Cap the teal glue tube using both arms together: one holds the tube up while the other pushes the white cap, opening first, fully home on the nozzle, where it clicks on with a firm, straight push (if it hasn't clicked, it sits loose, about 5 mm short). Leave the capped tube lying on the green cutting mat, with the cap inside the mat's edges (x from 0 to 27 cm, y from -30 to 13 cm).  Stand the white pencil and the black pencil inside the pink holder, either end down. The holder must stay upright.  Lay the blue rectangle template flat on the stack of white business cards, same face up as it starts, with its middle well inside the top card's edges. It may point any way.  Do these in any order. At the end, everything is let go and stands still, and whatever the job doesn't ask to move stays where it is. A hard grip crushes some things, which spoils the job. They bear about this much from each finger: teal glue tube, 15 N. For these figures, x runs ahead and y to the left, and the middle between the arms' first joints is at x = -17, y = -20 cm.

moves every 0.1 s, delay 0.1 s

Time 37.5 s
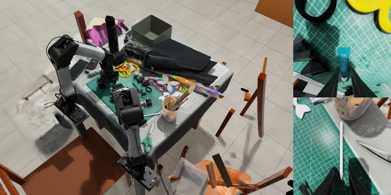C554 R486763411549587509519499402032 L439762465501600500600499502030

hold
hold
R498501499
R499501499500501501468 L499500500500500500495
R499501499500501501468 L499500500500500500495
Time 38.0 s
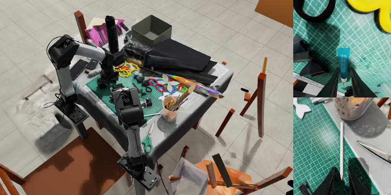C554 R486763411549587509519500402023 L439762465501600500600499501029

R499501496498501501487 L499500500500500500494
R500501495498500500495
R500501495498500500495
R499501495498500500495
R500501495
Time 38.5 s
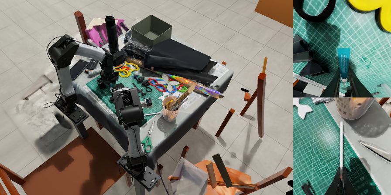C554 R486763412548587510519501402006 L439763465501600499600499501023

R500501496
R494493497 L500499500500500500495
R489485498 L500499500500500500495
R484472501496497500495 L501499500500500500495
R480461509497493500495
R487454513493483499495 L500499500500500500495
R496454508488474498495 L500499500500500500495
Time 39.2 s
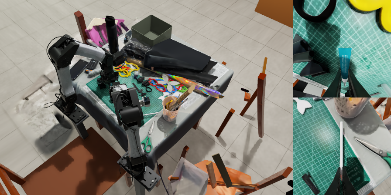C554 R482756410546589504524492403006 L439763465501600499600499501017

R505453504482465496495 L500499500500500500507
R508452503479459495495
R511451505477456494495
R513451504477454493495
R514451504476453491495
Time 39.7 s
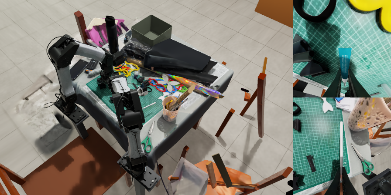C554 R483744409547588501558470425006 L439763465501600499600499501017

R516451504476453490495
R518451505476453487495 L500488500
R520451505477453486495 L500477500
R521451505477454484495 L500463505496495499500
R522450506477454483495 L501452510492490497500
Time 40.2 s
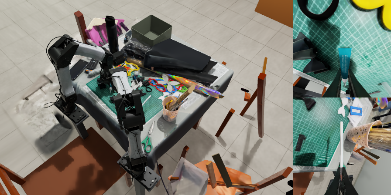C554 R486732408553585498583448480006 L438760464499600498600501502017

R523451506476455482495 L498458513486484496500
R524452506476456481495 L493469509480481497500
R525453506475457480495 L490480504475479498500
R525454507475458480495 L492486502472479498500
R526455507474459479495 L495488499475482498500
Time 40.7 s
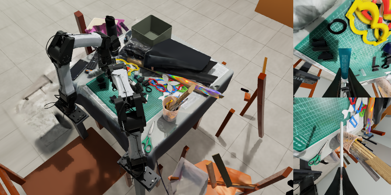C554 R494719406567574502564440548006 L437746474509598481596497526017

R527455507473460479495 L498487497479484498500
R527457507472462478495 L500491493485490499500
R528459506470463478495 L501494491490494500500
R529463506467465478495 L501497492493496500500
R529467505465466478495 L501498494495497501500
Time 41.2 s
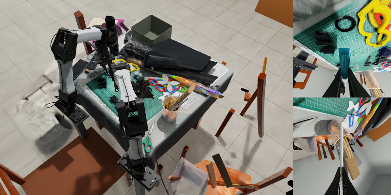C554 R502710405577563508527457586006 L436744475514594468593499537017

R528471506466469479495 L501499496496497501500
R526474506467472480495 L501499497497498501500
R521476508475478483495 L501500498
R516478508481483486495
R510481509490489490495
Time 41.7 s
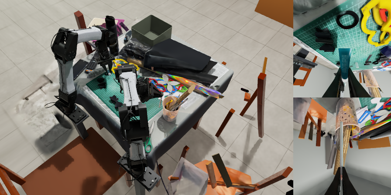C554 R511705404584554509491497600006 L436743474514593465592501539017

R506483508497493492495
R505484507502496493495
R504484506504497494495
R504484506505498494495
R504484505505499495495
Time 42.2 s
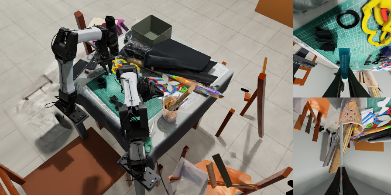C554 R512704404585551510484507598006 L436743474514593465592501539017

R503486505505499496495
R502490504504500497495
R501492504504500498495
R500495503
R500497502
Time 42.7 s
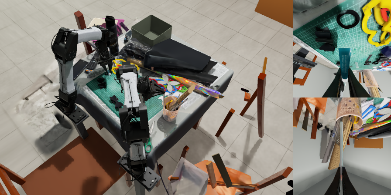C554 R513701405587547513483505598006 L436743474514593465592501539017

R499499500
hold
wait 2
R509507501500500501508
R518512503
R520525502
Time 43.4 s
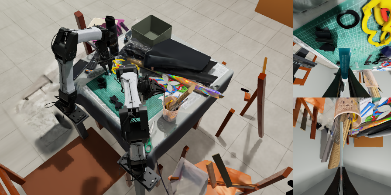C554 R515700406587547514484502599006 L436743474514593465592501539017

R515536504
R506546507497497501500
R502550508499498501500
R500551507
R499552506
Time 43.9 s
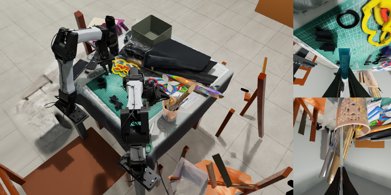C554 R520713405588546513484504599006 L436743474514593465592501539017

R499547506
R500542505
R500535505
R500532503
R500525502
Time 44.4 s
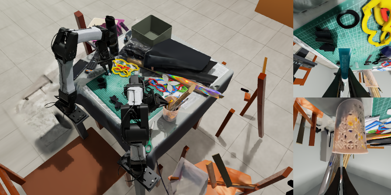C554 R520726406588546513484502599006 L436743474514593465592501539017

R500519501
R500514500498499502500
R500513499497499502500
R500512499497499502500
R499508499497500502500
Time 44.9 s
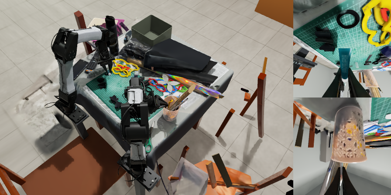C554 R520730406588546514483502599006 L436743474514593465592501539017

R499505498
R499503498
R499502498
R499501498
R499501498
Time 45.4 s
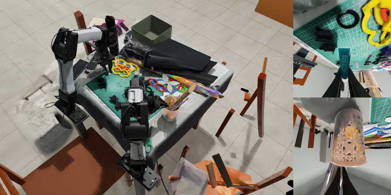C554 R520731407587547514483502599006 L436743474514593465592501539017

R499501498
hold
hold
hold
hold
hold
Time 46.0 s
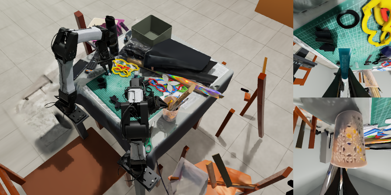C554 R519732406587548513484503599006 L436743474514593465592501539017

hold
R500499501500499499514
R500499501500499499511
R500498502501499499506
R501498502
